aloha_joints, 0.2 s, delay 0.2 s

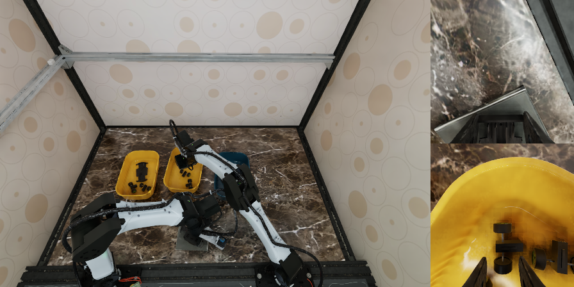R joints 39 151 136 -48 -2 11, 472 88 27, 33 32 -89, 50 -86 -13, 36. L joints -64 103 63 -41 11 55, 125 -18 25, -11 -23 -97, -87 49 -2, 49. Camera -116 -44 866, 65 -2 -76, -2 -100 2
[-1.111, 1.797, 1.101, -0.718, 0.195, 0.961, 0.53, 0.687, 2.627, 2.370, -0.835, -0.036, 0.190, 0.39]

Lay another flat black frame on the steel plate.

[-1.112, 1.806, 1.080, -0.703, 0.194, 0.959, 0.71, 0.688, 2.636, 2.351, -0.810, -0.036, 0.191, 0.38]
